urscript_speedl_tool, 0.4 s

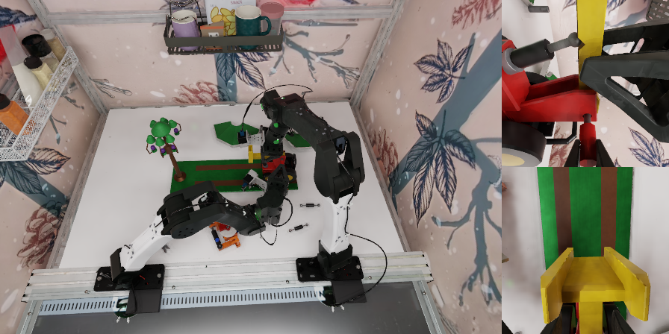R 51 762 557, -26 97 0, -2 0 100, 41. L 107 769 508, 24 -1 97, 0 -100 -1, 13. Camera 893, 0 83 55, 100 0 0

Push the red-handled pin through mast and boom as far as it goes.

speedl(in_tool([0.000, 0.000, 0.000, 0.00, 0.00, 0.00]), a=5) # right
rq_move(144) # right
speedl(in_tool([-0.022, 0.000, -0.030, -0.01, -0.02, -0.01]), a=5) # left
rq_move(255) # left
